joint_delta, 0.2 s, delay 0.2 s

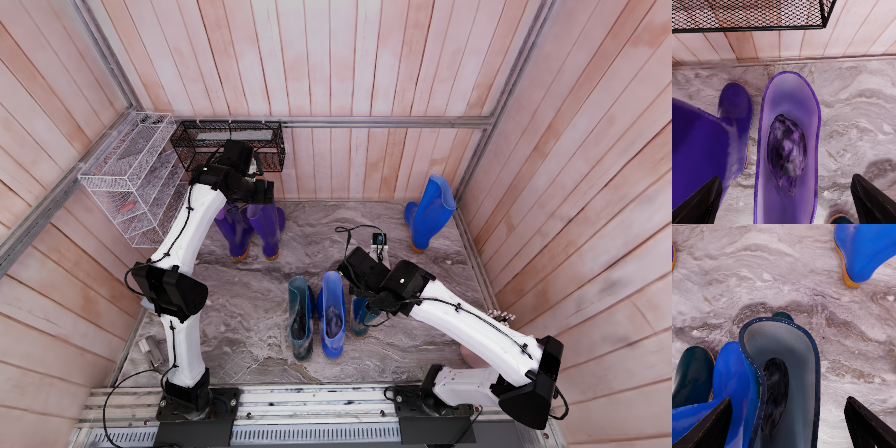R joints 52 71 73 -69 33 50, 235 -152 253, 63 -6 -77, -8 -100 1, 77. L joints -17 118 134 -70 -5 -10, 493 184 294, 59 -6 -81, -7 -100 3, 92. Camera -125 -46 900, 64 -1 -77, -1 -100 0

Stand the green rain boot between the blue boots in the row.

R498489484523492487501 L491470487492494490501
